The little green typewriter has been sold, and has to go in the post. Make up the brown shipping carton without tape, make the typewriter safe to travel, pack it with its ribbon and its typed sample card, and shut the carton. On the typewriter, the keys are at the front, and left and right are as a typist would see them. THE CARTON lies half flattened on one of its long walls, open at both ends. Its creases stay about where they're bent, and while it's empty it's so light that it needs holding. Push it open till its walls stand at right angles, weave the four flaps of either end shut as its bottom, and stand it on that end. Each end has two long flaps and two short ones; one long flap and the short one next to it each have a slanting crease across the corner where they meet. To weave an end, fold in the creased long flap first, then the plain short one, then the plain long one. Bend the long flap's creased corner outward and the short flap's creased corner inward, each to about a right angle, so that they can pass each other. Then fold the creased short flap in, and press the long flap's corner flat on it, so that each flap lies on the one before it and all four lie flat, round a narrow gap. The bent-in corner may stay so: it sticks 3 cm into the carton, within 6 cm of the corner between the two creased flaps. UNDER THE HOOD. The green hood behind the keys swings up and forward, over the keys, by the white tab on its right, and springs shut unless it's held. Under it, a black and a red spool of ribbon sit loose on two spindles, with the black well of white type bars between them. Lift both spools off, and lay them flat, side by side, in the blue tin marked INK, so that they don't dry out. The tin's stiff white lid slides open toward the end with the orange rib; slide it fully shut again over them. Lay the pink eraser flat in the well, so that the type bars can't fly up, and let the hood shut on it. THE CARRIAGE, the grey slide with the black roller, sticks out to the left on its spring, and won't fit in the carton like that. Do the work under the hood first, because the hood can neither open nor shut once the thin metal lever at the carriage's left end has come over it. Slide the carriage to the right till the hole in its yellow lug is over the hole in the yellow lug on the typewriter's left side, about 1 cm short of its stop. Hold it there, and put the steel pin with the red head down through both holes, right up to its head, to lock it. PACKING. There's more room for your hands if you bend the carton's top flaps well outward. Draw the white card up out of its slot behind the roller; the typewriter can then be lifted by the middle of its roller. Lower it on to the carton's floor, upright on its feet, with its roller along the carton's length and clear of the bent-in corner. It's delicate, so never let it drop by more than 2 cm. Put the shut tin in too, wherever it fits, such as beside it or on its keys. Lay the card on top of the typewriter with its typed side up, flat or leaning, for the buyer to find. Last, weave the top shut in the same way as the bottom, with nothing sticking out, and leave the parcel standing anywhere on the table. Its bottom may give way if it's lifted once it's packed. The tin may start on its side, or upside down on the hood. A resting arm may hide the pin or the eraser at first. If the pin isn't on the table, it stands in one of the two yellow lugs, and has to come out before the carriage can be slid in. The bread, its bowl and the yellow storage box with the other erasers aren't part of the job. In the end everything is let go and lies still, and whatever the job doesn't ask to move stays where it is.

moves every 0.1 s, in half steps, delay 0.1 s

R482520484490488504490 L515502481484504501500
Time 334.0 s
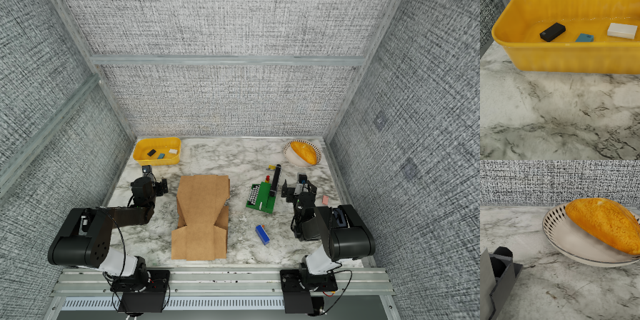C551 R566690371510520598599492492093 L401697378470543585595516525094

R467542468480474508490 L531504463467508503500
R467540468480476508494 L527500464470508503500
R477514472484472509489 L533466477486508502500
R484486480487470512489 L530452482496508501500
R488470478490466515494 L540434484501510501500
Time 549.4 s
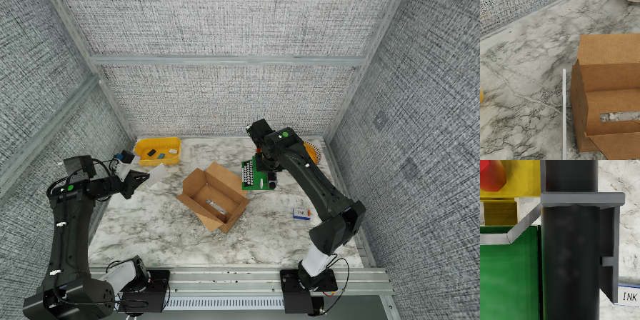C551 R528653363508591541599488508025 L422650351556551565576500435002

R381516519498438504490
R379516518498438504490
R376516518498438504490
R378516513498438507490
R379514512498436507490
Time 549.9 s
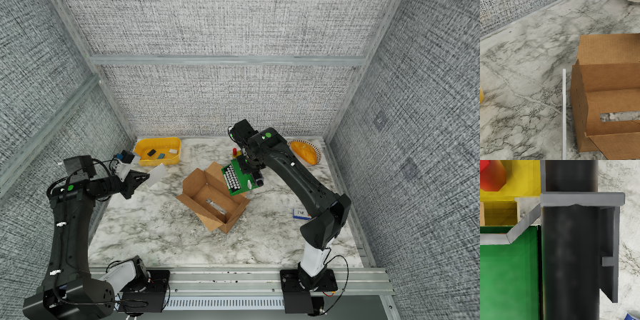C551 R510654364496591542590485540025 L422650351556551565576500435002

R382512509496436507490
R385510507496438507490
R409512503496452507490
R418516495494456505490
R425518494493458504490
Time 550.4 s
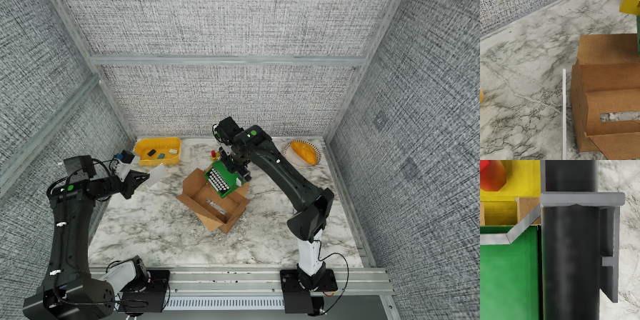C551 R496653365485590540575484564025 L422650351556551565576500435002

R424516498491460505490
R429518498491464508490
R436520497491470508490
R444520496491476508490
R443516498493478510490
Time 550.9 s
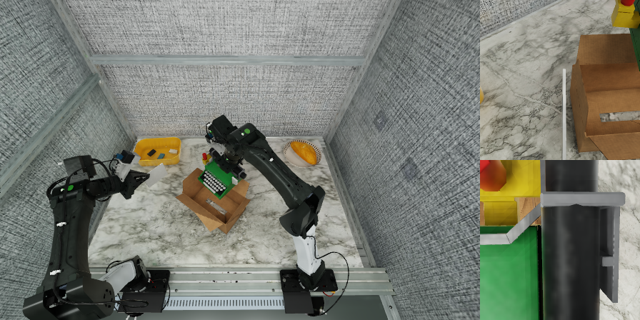C551 R490652366481591538565483574025 L422650351556551565576500435002

R442516500494480511490
R443516498494482511490
R443516498493482510490
R443516498493482510490
R451518497493484510490
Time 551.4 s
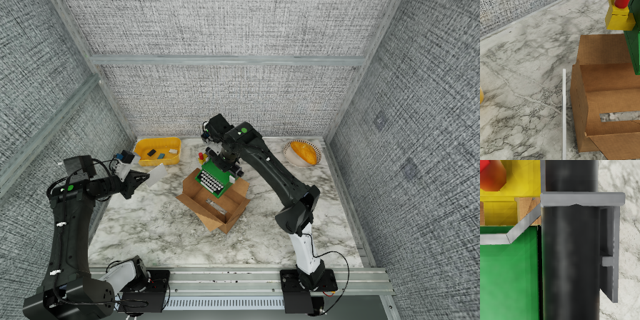C551 R487651367479590539562482576025 L422650351556551565576500435002

R458520493491486511490
R462522492490486510490
R462520492490488510490
R463520493490488510490
R463520493491488508490
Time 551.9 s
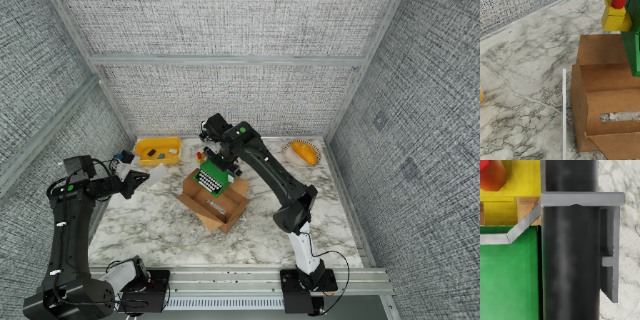C551 R486651367478590538562482577025 L422650351556551565576500435002

R465518495491488508490
R469514496494490508490
R476504498497494508490
R486494500501496507490
R493492501
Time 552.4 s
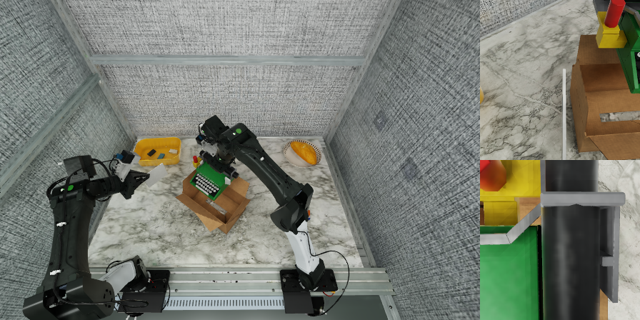C551 R482655366474590533558487580025 L422650351556551565576500435002

R500496500
R503496500
R504498499
R504498499
R504498499
R504498499
R504498499
R504498499
R504498499
R504498499
R503516500497504497490
R500534503496506493490
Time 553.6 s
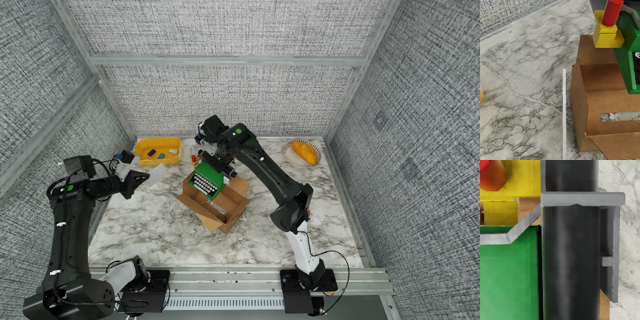C551 R481655367473590534558487581025 L422650351556551565576500435002

R496554501493506490490
R493564501495506489490
R484560504499504496490
R479552506504504502490
R486546505506504503490
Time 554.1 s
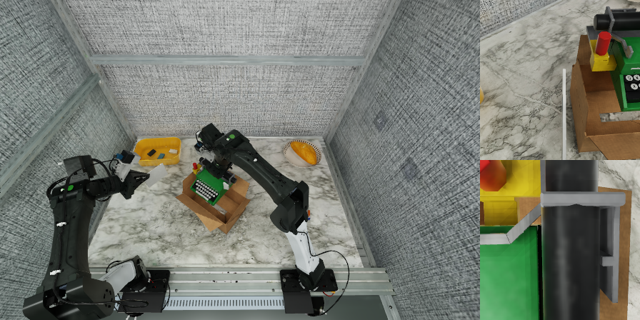C551 R480669366479594528557488581025 L422650351556551565576500435002

R491534503508504506490
R496522501510504507490
R499518501510504507490
R494520505510504507490
R491526508510504507490
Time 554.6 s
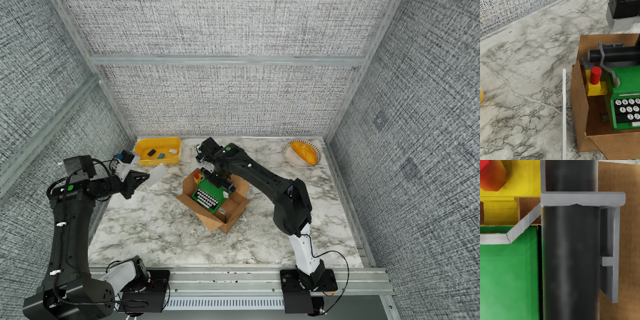C551 R479681365479594528558489581025 L422650351556551565576500435002

R488542508508504506490
R490554507507502504490
R491532505506502503490
R493534507506502503490
R491536508506502503490
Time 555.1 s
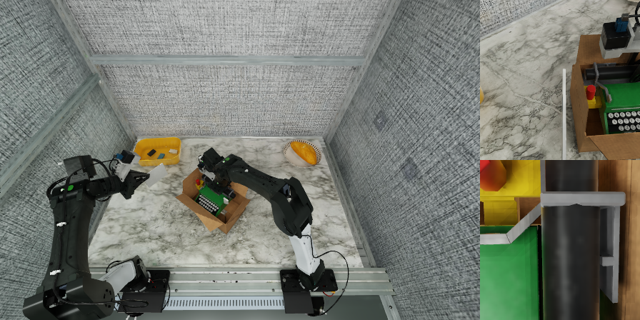C551 R479692365479594528558489581025 L422650351556551565576500435002

R493538507
R501542499500502497490
R504540496499502496490
R503538497500502494490
R506540495499504493490
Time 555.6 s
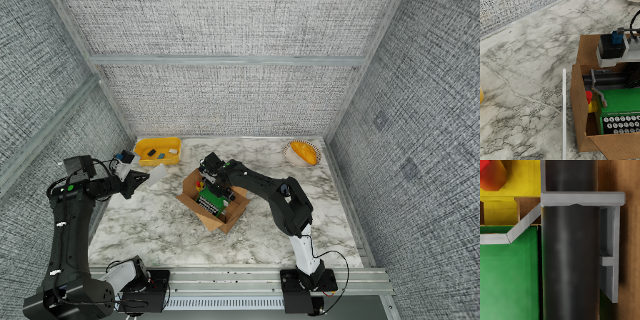C551 R479698366478593529558488581025 L422650351556551565576500435002

R506540495497504494490
R506540495496504493490
R507540496496502493490
R507536496496502493490
R503530497497502494490
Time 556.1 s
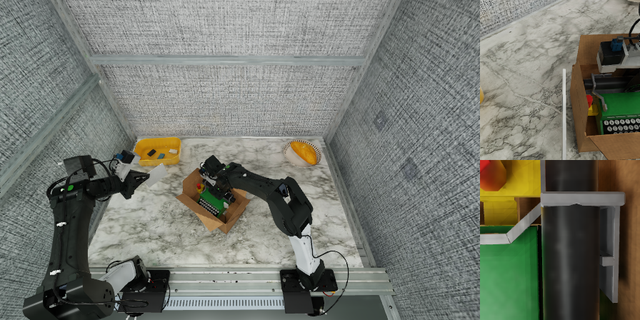C551 R479701365478593529558488581025 L422650351556551565576500435002

R501520499496502496490
R501518499496502496490
R501520499496502496490
R501520499496502496490
R501520499496502496490
R501520499496502496490
R501520499496502496490
R501518499496502496490
R500512500
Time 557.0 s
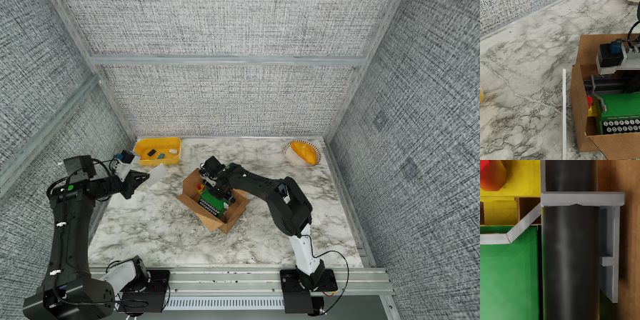C551 R479702365478593529558488581025 L422650351556551565576500435002

R500510500
R501510499
R501510499
R501510499
R501508499
R501508499
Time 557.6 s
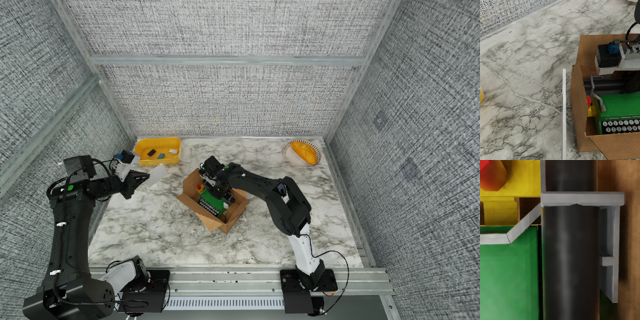C551 R479702365479594528558489580025 L422650351556551565576500435002

R501508499
R503508497
R503508497
R503508497
R501502499
R500498497
R500500497499500499514
R502504496499500499508
R509484489499500499506
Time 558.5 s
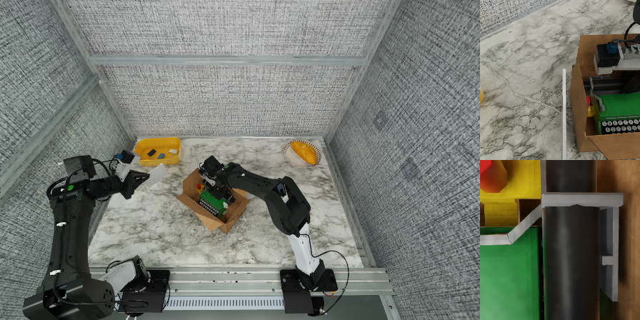C551 R477701366477593529559489580034 L422650351556551565576500435002

R526470481496500493500
R538450461490498487500
R543430443489496486500
R545408425488490487500
R544394412489484488500
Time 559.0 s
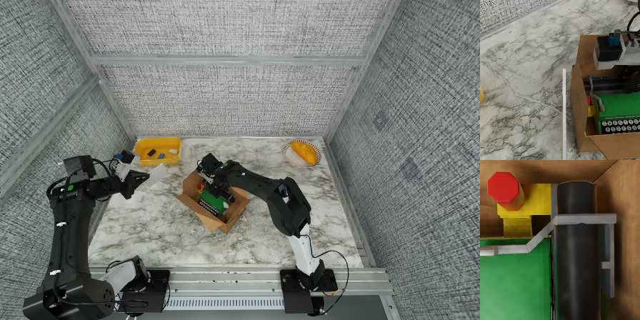C551 R476694363476593529559490580033 L422650351556551565576500435002

R569400410485478487500
R596416409482474484500
R617442411481472482500
R623458414484470483500
R625476423484472483500
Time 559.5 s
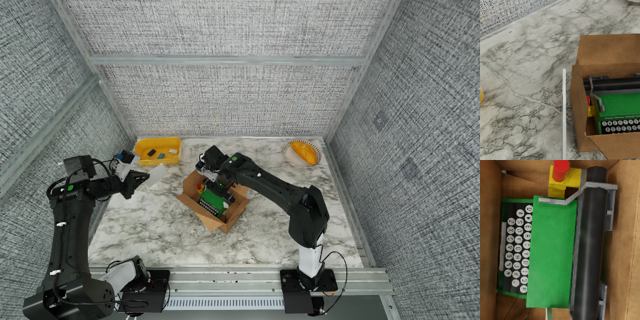C551 R484675352472592526549491587033 L422650351556551565576500435002

R624490430484472483500
R624498433482472484500
R626502433483472485500
R626508436483472485500
R624512436485472487500
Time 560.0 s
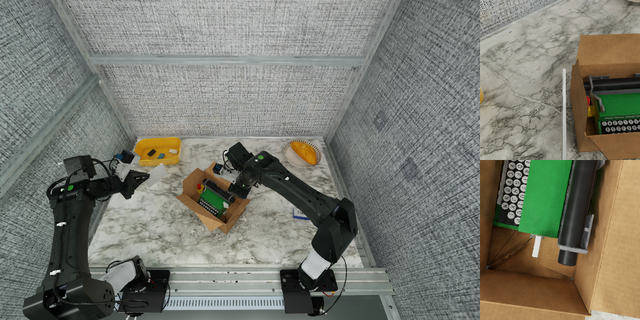C551 R502670347472594521539491592033 L422650351556551565576500435002

R621516436483470488500
R592520440483476488500
R589522440485476490500
R592528440483474491500
R609532438483474491500
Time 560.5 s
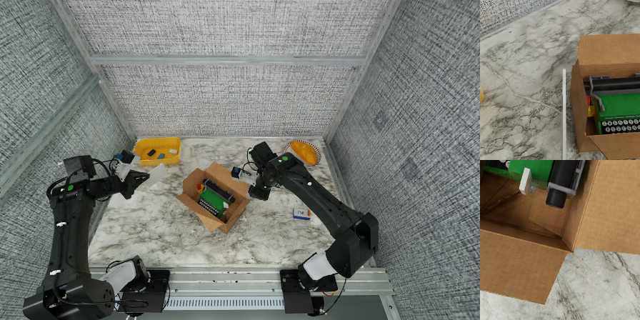C551 R518671344472594518530490595033 L422650351556551565576500435002

R588524445483478491500
R580526441483476494500
R581532440483476494500
R598538438480476494500
R578530440482480495500
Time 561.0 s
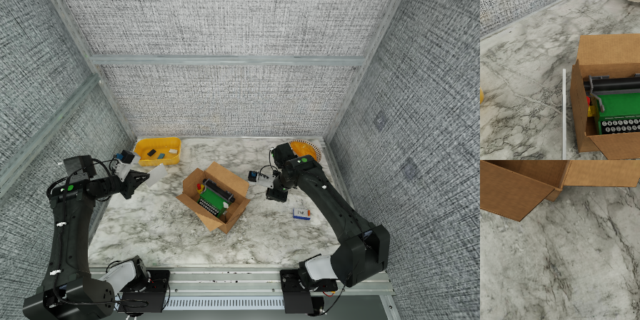C551 R535674345473595518525489596033 L422650351556551565576500435002

R568532441480478497507
R570540443479476498507
R582548442477478499505
R568542441477480499500
R560542444479480501500
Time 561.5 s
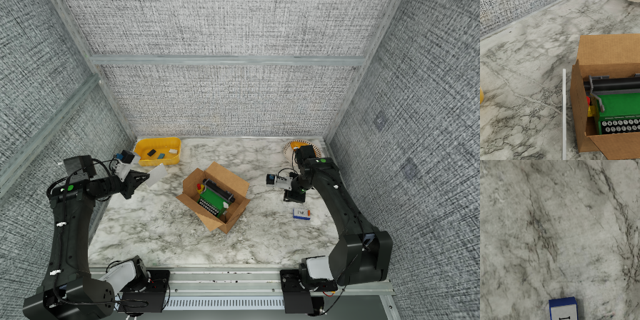C551 R551678345476596517520488597040 L422650351556551565576500435002

R561544448479480501500
R572550451480480502500
R557544452480484502500
R549544453481482504500
R551548455481482504500
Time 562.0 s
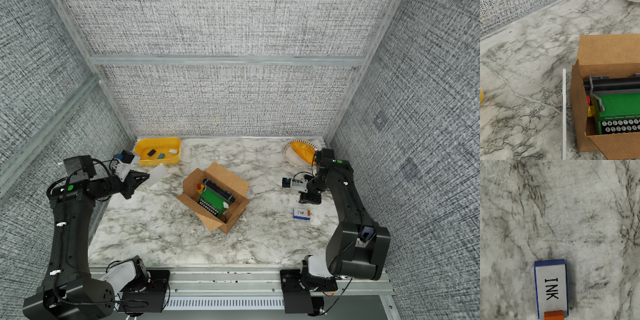C551 R564683347478596516515487598040 L422650351556551565576500435002

R562554455481486504500
R549548453480488505500
R537546452480488505500
R528542451479490506500
R530542450477492508500
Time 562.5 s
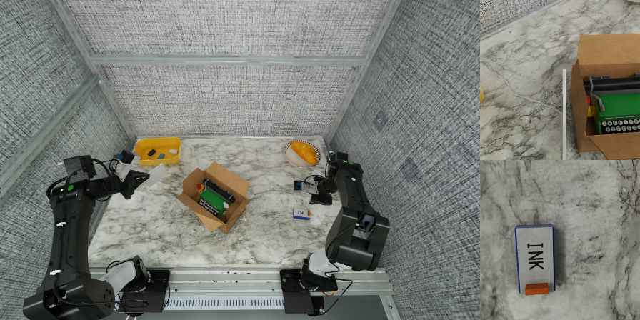C551 R577690348480597515513487598040 L422650351556551565576500435002

R524540447477494508500
R511530448479494509500
R499528446480494508500
R492530445479496509500
R489532442477496511500
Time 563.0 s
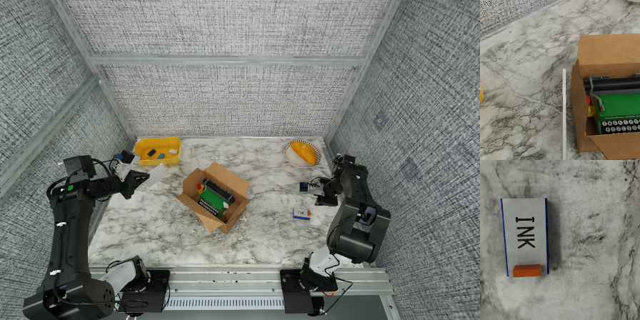C551 R583694349481597515513488598040 L422650351556551565576500435002

R486536439474498511500
R485536437473498512500
R485536437474500513500
R485532437476500512500
R485524437476498512500
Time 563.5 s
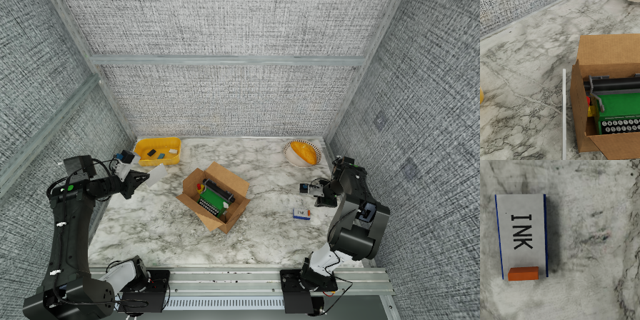C551 R584698349480597513514490598040 L422650351556551565576500435002

R482518440477498511500
R482516440477498511500
R482514440477498511500
R481514439477498511500
R480512441477498511500
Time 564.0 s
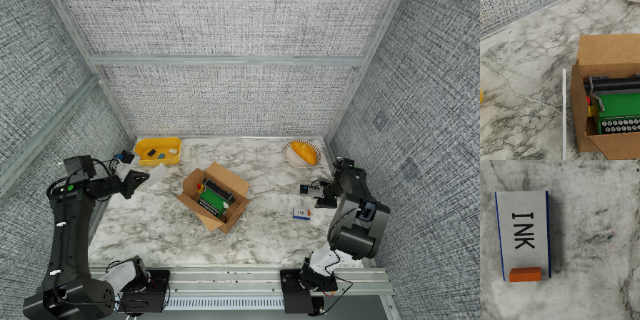C551 R584699348479597511515492599040 L422650351556551565576500435002

R482506451481498509500
R485500464487498507500
R489498477491498505500
R492498486494500503500
R496496493
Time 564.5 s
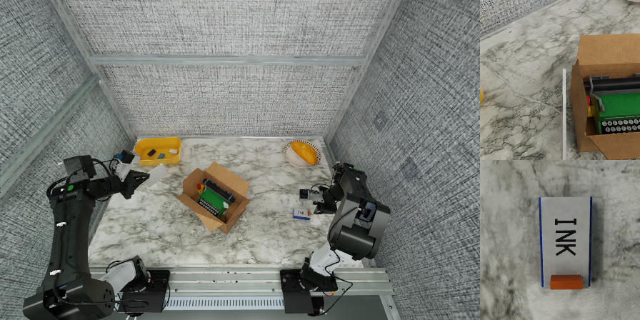C551 R582700342475597503513500599040 L421650351556551565576500435002

R499496499
hold
R500498503
R501498504
R500498503
R501498504
R501498504
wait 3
R502512514506500497500
R505524526510502496500
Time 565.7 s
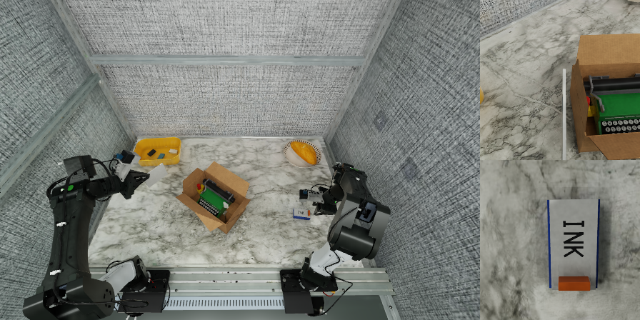C551 R582700342475597503514501599040 L421650351556551565576500435002

R501538524509502497500
R498542521
R494542517
R493536513
R490532507497498503500
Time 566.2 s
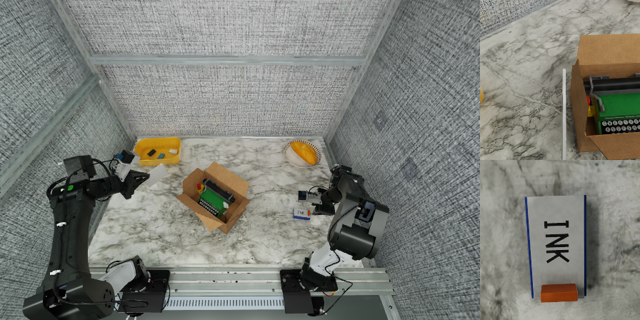C551 R582706344477597507515496599040 L421650351556551565576500435002

R489530502
R487530498494498503500
R486530494493498504500
R487530495493498504500
R487530495493498504500
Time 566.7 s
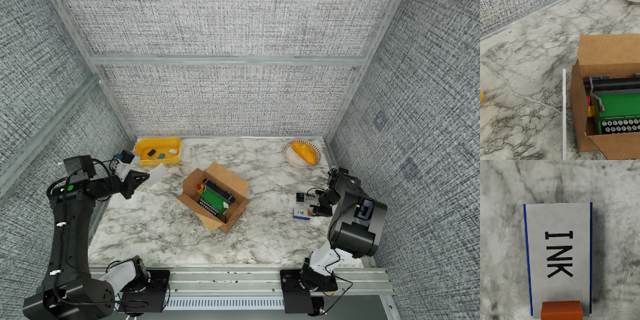C551 R581709343477597506515497599040 L421650351556551565576500435002

R487526495493498504500
R492520497494498503500
R493516498
R493514498
R493514498496498504500
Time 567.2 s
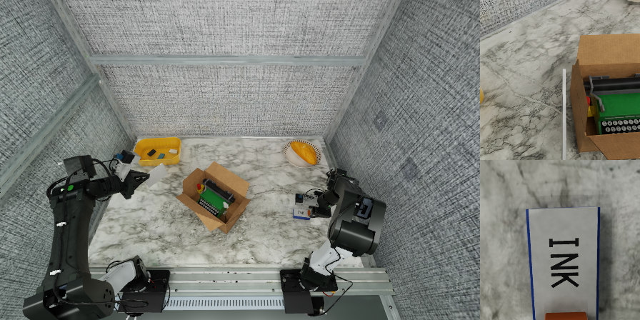C551 R580710343477597505515498599040 L421650351556551565576500435002

R493514498496498504500
R493512498
R494506500
R497502500
hold
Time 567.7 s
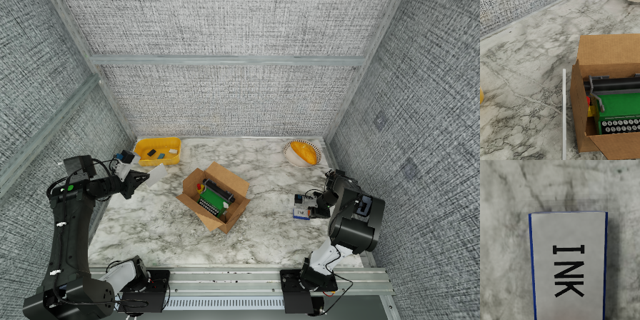C551 R580712343476597503515500599040 L421650351556551565576500435002

hold
hold
hold
hold
hold
R500500500500500500471
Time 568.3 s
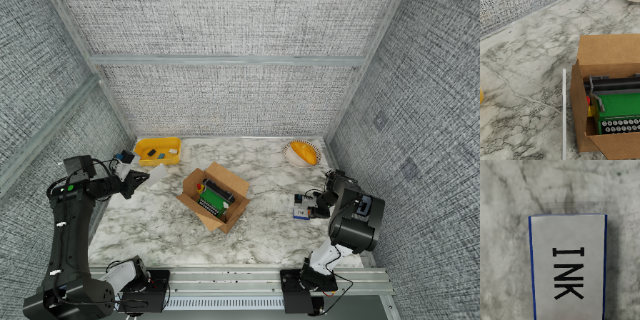C551 R579712343475597503515500599040 L421650351556551565576500435002

R500500500500500500471
R500500500500500500484
R500500500500500500489
R500500500500500500489
R500500500500500500489
R495468494496502501490
R488436487493504504490
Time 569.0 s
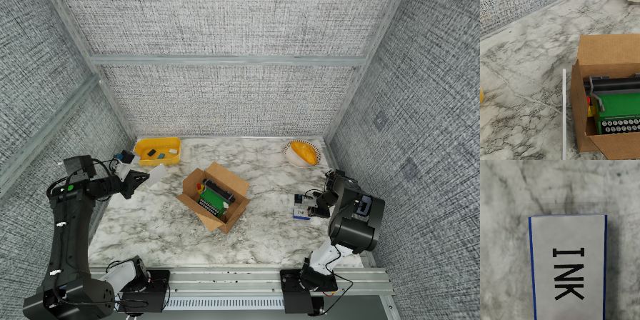C551 R579712343475597503515501599023 L421650351556551565576500435002

R480406499494510503490
R474386516500514503490
R451380521500522503490
R432384515496528504490
R409388509491532505490
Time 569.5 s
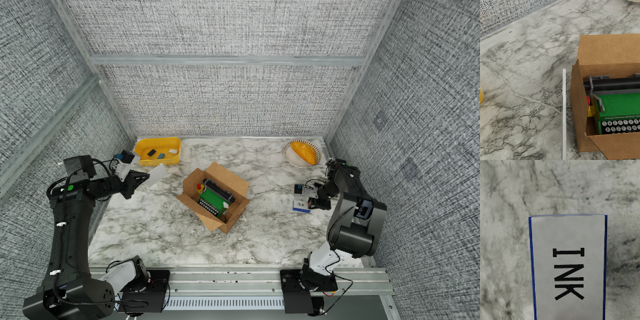C551 R574695347474597504520502598023 L421650351556551565576500435002

R399388507491534505490
R391392507494534505490
R387398505496536504490
R394416501494534503490
R407430500494534503490
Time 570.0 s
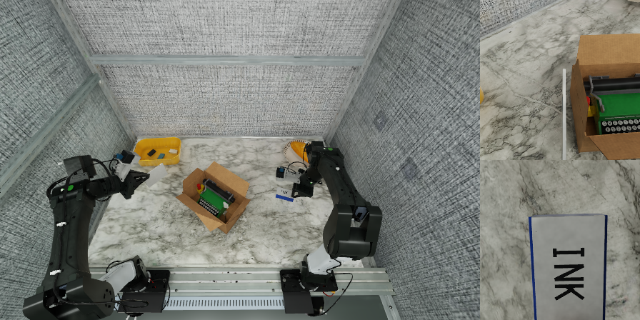C551 R551678350473596503531505595023 L421650351556551565576500435002

R422442502494532500490
R428448505497530500490
R426450506499526499490
R425454508499526499490
R450464508501522499490
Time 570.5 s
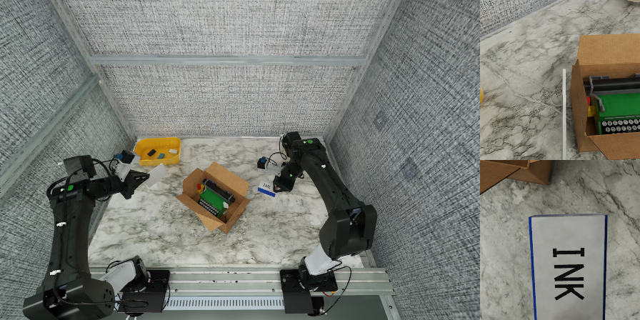C551 R534670350471596503541509591023 L421650351556551565576500435002

R449466510501522499490
R442468508503522497490
R425462511504520499490
R440466510507516499490
R444470511506518500490
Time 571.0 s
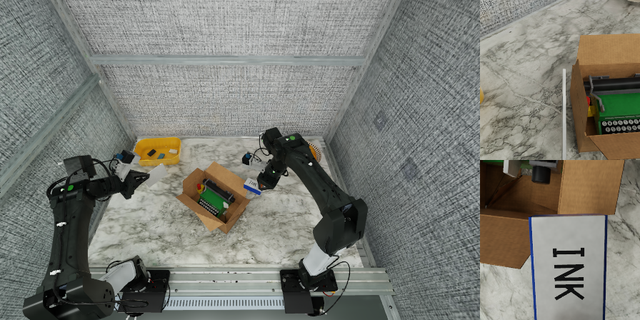C551 R519665349471596503546512588023 L421650351556551565576500435002

R440470510506520497490
R423468512506520497490
R437472509507516499490
R442476508506518500490
R440478507506518500490
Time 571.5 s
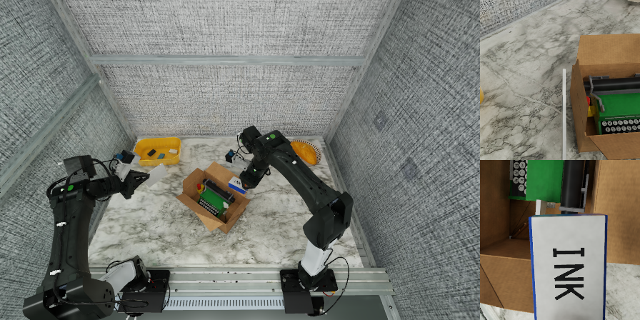C551 R507663348472596502551513585023 L421650351556551565576500435002

R422474510508518500490
R436478508508514500490
R436480508507516502490
R436482508508518503490
R422482510510518502490
